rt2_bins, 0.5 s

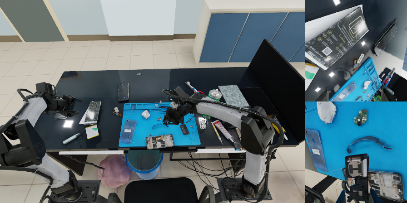R 319 -47 104, 9 50 -86, -15 -85 -51, 27. L 402 444 151, 51 -39 -76, 70 -33 64, 60. Camera -126 17 821, 64 1 -77, -1 -100 -2

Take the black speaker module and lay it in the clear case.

0 134 169 137 206 125 146 188 106 37 136 89 65 66 108
